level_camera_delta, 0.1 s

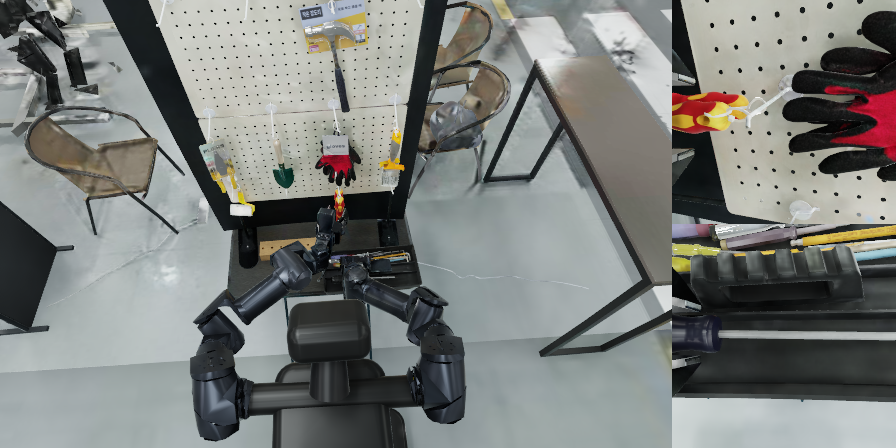R 26 1398 664, -1 98 21, 6 21 -98, 33. L -29 1103 767, 23 24 94, 97 1 -24, 48. Camera 1448, -2 84 55, 100 3 0

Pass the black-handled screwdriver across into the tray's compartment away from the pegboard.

R500502500500500500467 L500502501500500501501
